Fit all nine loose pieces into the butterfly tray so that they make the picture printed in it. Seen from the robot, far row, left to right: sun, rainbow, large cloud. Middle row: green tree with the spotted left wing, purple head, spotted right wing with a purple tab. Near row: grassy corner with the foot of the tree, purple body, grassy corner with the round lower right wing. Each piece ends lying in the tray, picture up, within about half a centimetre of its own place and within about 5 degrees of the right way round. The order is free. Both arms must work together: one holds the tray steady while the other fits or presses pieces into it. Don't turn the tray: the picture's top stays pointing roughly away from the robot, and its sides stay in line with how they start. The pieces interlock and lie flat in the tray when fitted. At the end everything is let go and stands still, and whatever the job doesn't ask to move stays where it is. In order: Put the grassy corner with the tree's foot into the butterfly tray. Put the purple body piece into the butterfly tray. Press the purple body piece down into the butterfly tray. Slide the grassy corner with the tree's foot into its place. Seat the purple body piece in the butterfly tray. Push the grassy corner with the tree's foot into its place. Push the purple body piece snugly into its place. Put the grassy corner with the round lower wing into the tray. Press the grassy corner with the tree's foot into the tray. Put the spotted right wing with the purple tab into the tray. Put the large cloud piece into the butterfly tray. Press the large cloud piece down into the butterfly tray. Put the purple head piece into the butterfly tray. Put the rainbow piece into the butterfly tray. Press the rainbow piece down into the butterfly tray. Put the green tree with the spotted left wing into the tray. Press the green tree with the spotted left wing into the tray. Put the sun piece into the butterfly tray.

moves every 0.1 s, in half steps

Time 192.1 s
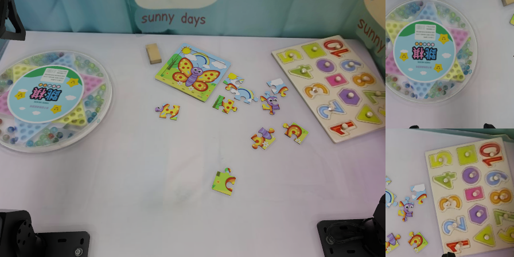C560 R585572342491587548599502514000 L440568324502592540600501493052

R441526543522494505500 L556534469493498506500
R455512536520498504500 L540522475498496504500
R457508541522498505500 L535522478498492504500
R453512546524498505500 L538526475498492504500
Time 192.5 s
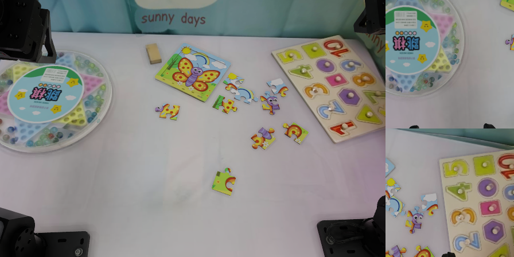C560 R577579346487585552598502520000 L450573319501594535599503489052

R442528548521494506500 L553532470496496505500
R454518539519498506500 L539524479497496503500
R453516546519498506500 L536524480497494503500
R449524551519498508500 L541530478497494503500
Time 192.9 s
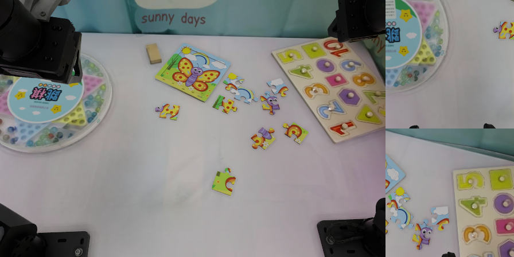C560 R569584350483581556597503526000 L458578314501595531599503485052

R439538553519494508500 L554540473493498506500
R454528544515496506500 L541534480494496504500
R452522548517496507500 L538534485494494504500
R447520552521496506500 L544536481494494504500
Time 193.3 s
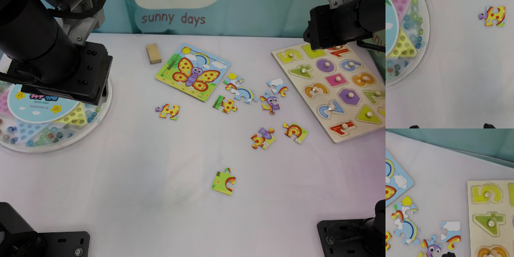C560 R561592355478578558595503531000 L467583310502596527598504482052

R435534553521494506500 L557542476491498505500
R448528542515496506500 L544534481493496506500
R449522546517498507500 L542536482494496504500
R445518551520496508500 L546538478494496504500
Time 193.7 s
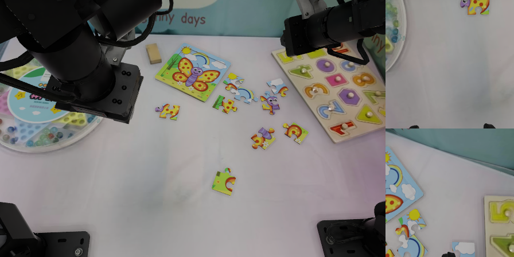C560 R552599360474576560593502537000 L476589306501597522598504479052

R434532551520494508500 L557544471491500505500
R449528540517496507500 L543536479491498505500
R450524542519496508500 L543538479492498503500
R444520548520496508500 L547538474490500503500
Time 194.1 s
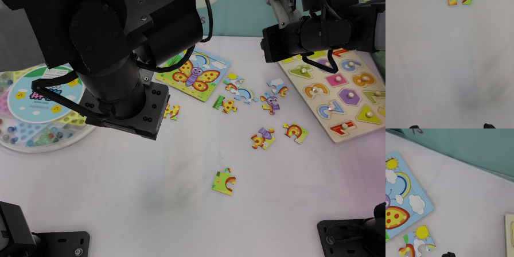C560 R544606364470572562591502542000 L485594303500598519597505476052

R433530553520494508500 L562546465488502504500
R447526541517494507500 L548540472488500502500
R451522541519496508500 L551538471488500502500
R450520544520494508500 L556536469487500499500
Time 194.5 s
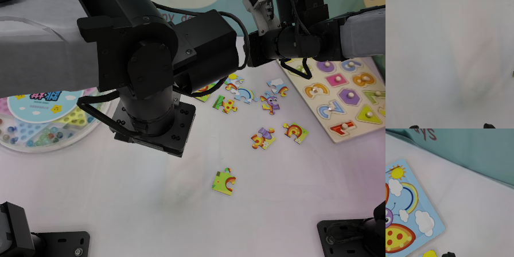C560 R536613369466569564589501545000 L493601299499599515596505472052

R439534544521492506500 L568542461485504500500
R451526534517494505500 L553530470487502499500
R467512528516496504500 L558522474489502495500
R478498528516500504500 L565520473489502495500
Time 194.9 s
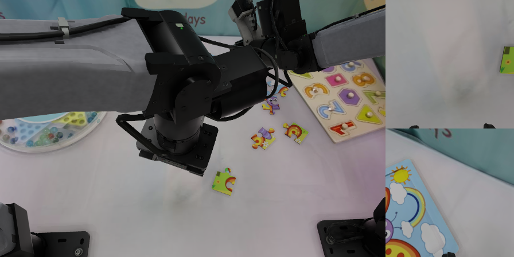C560 R531620372463566565588501548000 L502608294498600509595505469052

R483508526514500503500 L579530465488504497500
R486512518510500502500 L560524470490502498500
R488506513508500501500 L552524474490502498500
R492496510508500501500 L546520478491500496500
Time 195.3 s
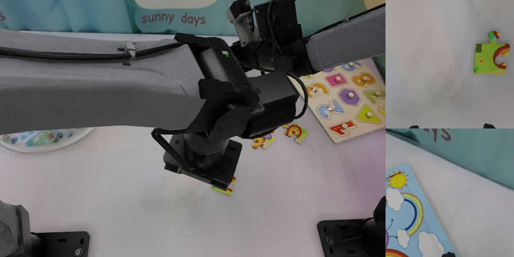C560 R530622373463564567588501548000 L510613290498600505594503465052

R493494508508500501500 L550522477491500496500
R493498506 L545524475492502499500
R493500506 L539518479492500499500
R496502505 L528510485494500500500
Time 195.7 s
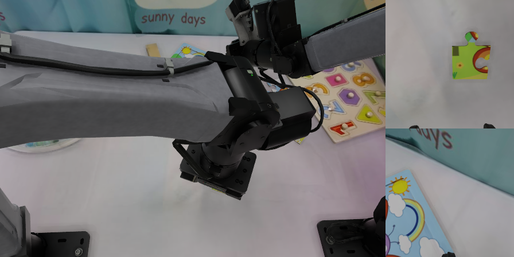C560 R529621374462562568588500548000 L516617288499600503593502463052

R499504502 L520510489
L513512490
L513514490
L509518489
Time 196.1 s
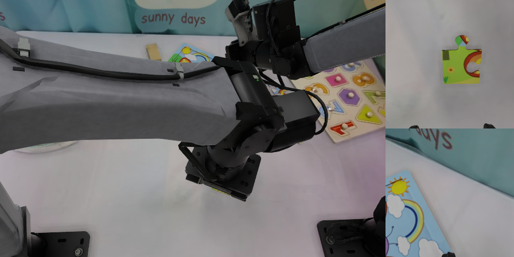C560 R529622374463562569588499548000 L518619288500600502593501463052

L507520488
L505522487
L501520487496498505500
L496516488496498505500
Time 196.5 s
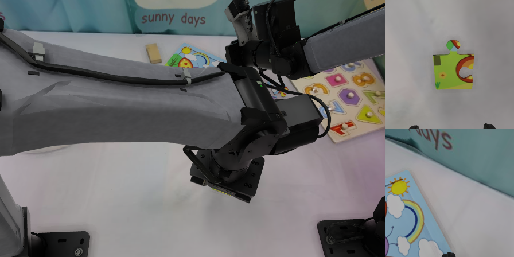C560 R529622374463562569588499548000 L520620288502600503593499463052

L492514488495498507500
L490512487495498507500
L488512487494498509500
L488512487494498509500
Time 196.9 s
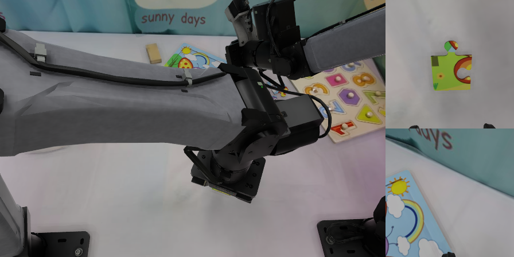C560 R529622374463562569588499548000 L521620288502600503593499464052

L487512488495498507500
L489508491495498507500
L489504495498500506500
L491502496
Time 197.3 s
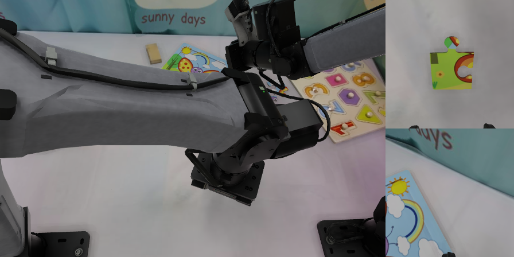C560 R529622374463562569588499548000 L520622287501600501593500464052

L490500498
L492500499
L494500500
hold
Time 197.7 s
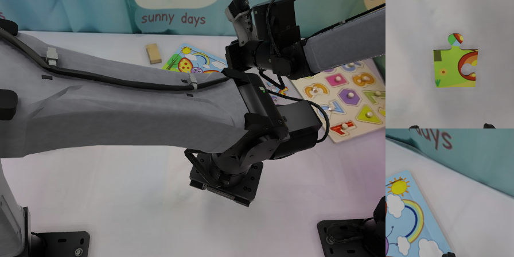C560 R529622374463562569588499548000 L519622286499600501593501464052

hold
hold
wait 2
R502516501 L510512508
R504528502496500498500 L515524515501498498500
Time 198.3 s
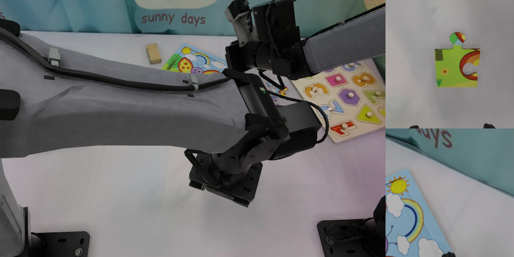C560 R529623374463563569588499548000 L519623286498600500593502464052

R505530504 L519526516
R504524506 L523524518500498494500
R503514508 L526520515502500490500
R501510509 L527518518503500488500
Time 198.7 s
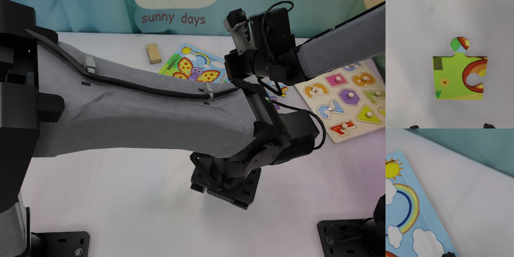C560 R529629373464565567588499548000 L519627286495600500593504464052

R503504510505498504500 L524516516503498488500
R503502510505498504500 L519510516504498491500
R504508506 L515506515504498491500
R505514504 L515504515504498491500
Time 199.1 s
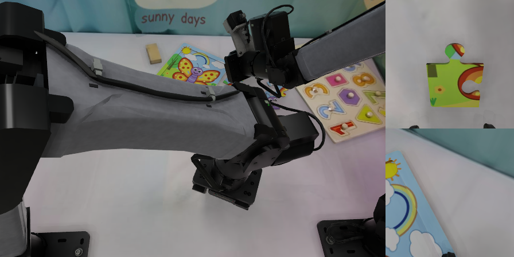C560 R529629374463563568588499548000 L520628286496600500593503464052

R504518502 L514502512501500492500
R504518500 L514502512501500492500
R505518498 L513500512501498492500
R509518495 L509500510
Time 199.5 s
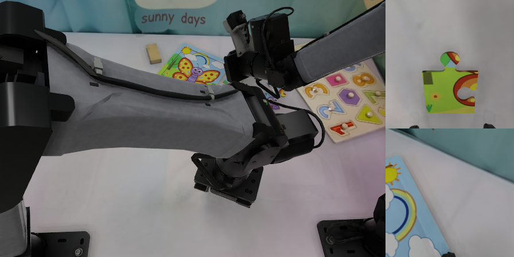C560 R529629375463561570588499548000 L522629288499600501594501465052

R509520495 L504500506
R509518495494498498500
R509518495494498498500
R509518495494500498500
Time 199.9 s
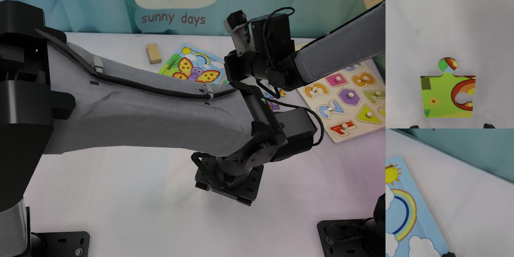C560 R529629375462561569587499549000 L522629288500600501594500465052

R507518494494500498500
R507518492494502498500
R507518492494502498500
R507518492493502495500
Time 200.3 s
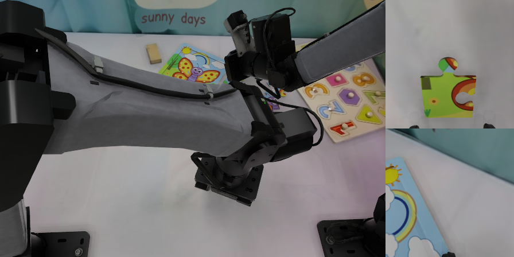C560 R529629375461560569587500549000 L522629288500600501594500465052

R507518492493502495500
R506516491493500497500
R506516491493500497500
R505514493494500498500
R505514493494500498500
R505514493495500496500
R505514493495500496500
R505514493495500496500
R505514493495500496500
R505514493495500496500
R505514493495500496500
R505514493495500496500
R505514493495500496500
R505514493495500496500 L499504502
R505514493494500498500 L501510503
R505512493494500498500 L500514504
R505514493495500496500 L505518504
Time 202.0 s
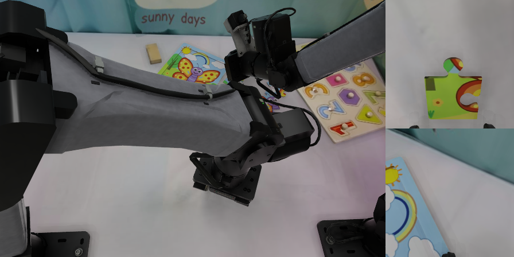C560 R529629375461560569587500549000 L521630288499600500594501465052

R505514493495502496500 L507522505
R505512493495502496500 L507522503
R505512493495502496500 L507518503
R505512493495502496500 L507516503
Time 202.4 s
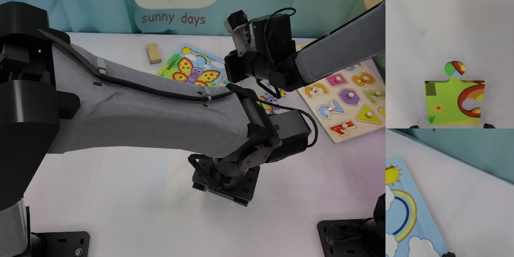C560 R529629375461560569587500549000 L521631289500600501594500465052

R505512493495502496500 L507514503
R505512493495502496500 L507514503
R505512493495502496500 L506514502
R505512493495502496500 L504514502
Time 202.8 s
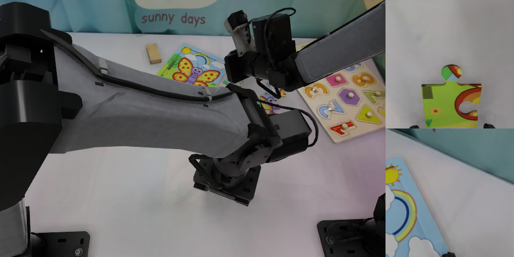C560 R529629375461560569587500549000 L522631289501600501594500465052

R505514493495502496500 L502512501
R505512493495502496500 L502506501
R505512493495502496500
R505512493495502496500
R505512493495502496500
R505512493495502496500
R505512493495502496500
R505512493495502496500 L500504500
R505514493495502496500 L500506500
R505512493495502496500 L500506500
R505512493495502496500 L500506500
R505512493495502496500 L500506500
R505512493495502496500 L500506500
R505512493495502496500 L500506500
R505514493495502496500 L500506500
R505512493495502496500 L500506500
R505512493495502496500 L500506500
R505512493495502496500 L500506500
R505514493495502496500 L500506500
R505512493495502496500 L500506500
R505512493495502496500 L500506500
R505512493495502496500 L500506500
R505514493495502496500 L500506500501500503495
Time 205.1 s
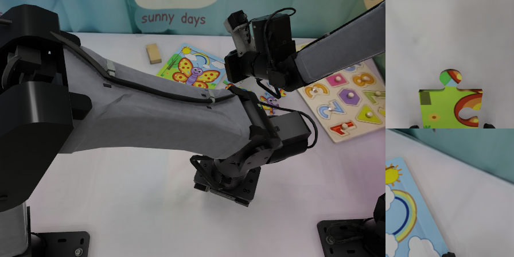C560 R529629375461560569587500549000 L522632289500600501594500465051

R505514493495502496500 L498506499501500503495
R505512493495502496500 L498506499501500503494
R505512493495502496500 L501506498499500502494
R505512493495502496500 L501506498500500500494
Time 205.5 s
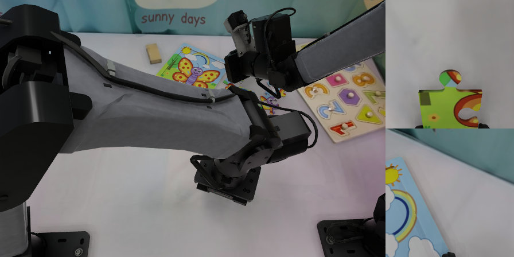C560 R529629375461560569587500549000 L522632289501600501594500465043

R505512493495502496500 L501506498500500500494
R505514493495502496500 L499506497499500502494
R505512493495502496500 L497506497499500502494
R505514493495502496500 L497506497499500502495
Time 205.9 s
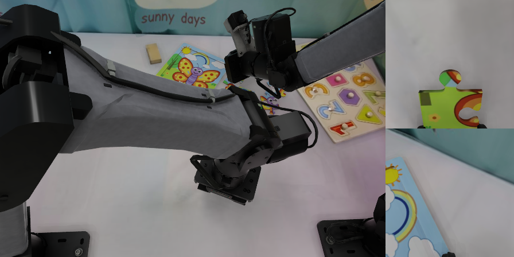C560 R529629375461560569587500549000 L522632289501600501594500465040

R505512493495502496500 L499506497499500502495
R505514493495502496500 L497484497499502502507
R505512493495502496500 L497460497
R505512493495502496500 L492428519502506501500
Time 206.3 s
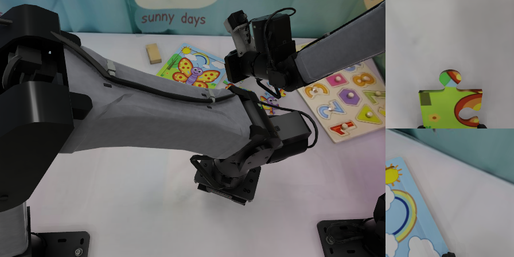C560 R529629375461560569587500549000 L522632289500600500594500465040

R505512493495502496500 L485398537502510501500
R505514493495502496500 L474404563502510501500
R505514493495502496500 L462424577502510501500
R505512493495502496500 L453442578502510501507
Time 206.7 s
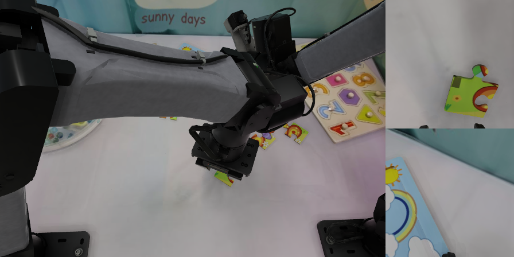C560 R529629375461560569587500549000 L519626299499600500593501463037

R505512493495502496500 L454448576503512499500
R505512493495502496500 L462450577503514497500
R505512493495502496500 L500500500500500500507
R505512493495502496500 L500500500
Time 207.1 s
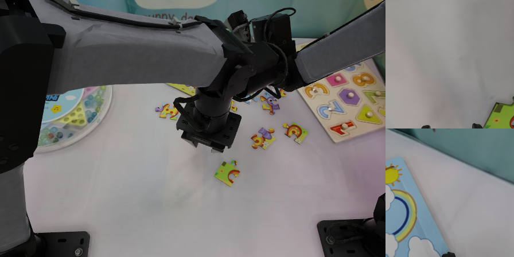C560 R529629375461560569587500549000 L514625309498600500593501462033

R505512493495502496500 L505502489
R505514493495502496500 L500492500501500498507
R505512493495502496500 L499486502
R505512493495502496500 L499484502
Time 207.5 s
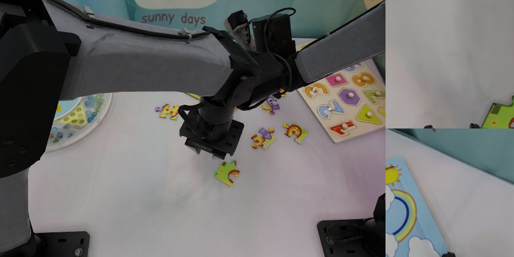C560 R529629375461560569587500549000 L515627307497600499592502461030

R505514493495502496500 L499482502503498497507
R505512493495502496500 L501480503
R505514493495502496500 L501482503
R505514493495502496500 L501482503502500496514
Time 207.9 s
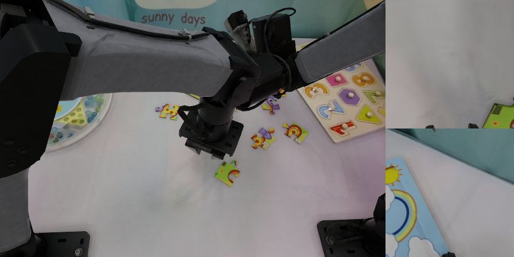C560 R529629375461560569587500549000 L514627307497600499592502461031

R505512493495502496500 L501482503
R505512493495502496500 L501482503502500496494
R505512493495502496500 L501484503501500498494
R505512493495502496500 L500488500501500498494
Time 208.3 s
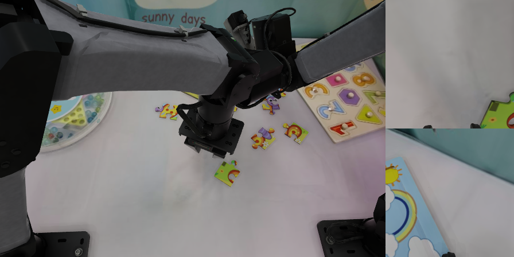C560 R529629375461560569587500549000 L515626307498600500592501461032

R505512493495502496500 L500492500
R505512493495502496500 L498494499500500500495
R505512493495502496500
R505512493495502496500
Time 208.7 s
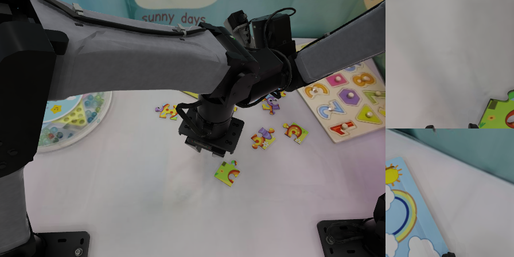C560 R529629375461560569587500549000 L515625307499600500592501461028

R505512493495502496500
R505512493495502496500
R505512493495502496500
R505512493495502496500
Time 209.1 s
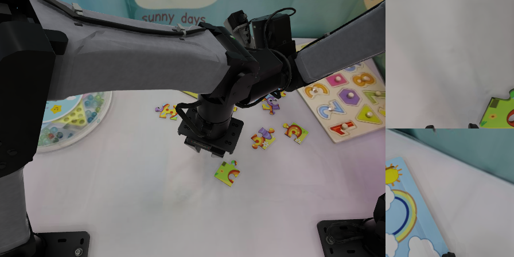C560 R529629375461560569587500549000 L514625307498600499592501461028

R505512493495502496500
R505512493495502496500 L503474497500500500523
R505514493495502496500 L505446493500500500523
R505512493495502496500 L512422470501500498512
